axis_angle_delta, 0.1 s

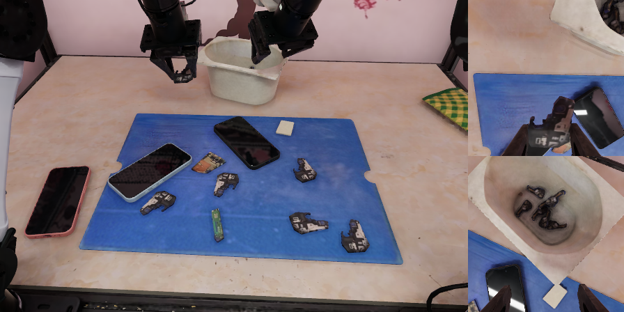R 467 -52 152, 46 24 -85, 41 -91 -4, 62. L 433 122 128, 22 -9 -97, 3 -99 10, 36. Camera -154 -1 445, 74 3 -68, 4 -100 0

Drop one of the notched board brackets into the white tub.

right position: -5.1 -1.8 -1.2; rotation: -0.43 0.90 0.05 9.0; gripper: 6.2
left position: 3.7 -2.9 2.0; rotation: -0.27 -0.87 -0.42 11.9; gripper: 0.0
